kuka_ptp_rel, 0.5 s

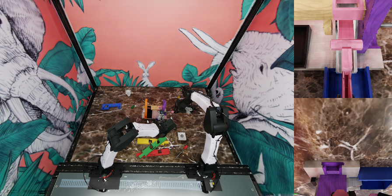R joints 10 117 95 -62 -21 104, 395 -172 89, 3 38 -92, -100 5 -1, 13. L joints -61 117 73 -14 -42 -46, 318 -51 58, 76 -4 -65, -5 -100 0, 8. Camera -129 56 874, 64 -1 -77, 1 -100 1

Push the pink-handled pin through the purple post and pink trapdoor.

R: PTP_REL {A1 0.66, A2 0.57, A3 0.68, A4 -0.02, A5 -0.01, A6 0.02}
R: GRIP(0.0)
L: GRIP(0.0)
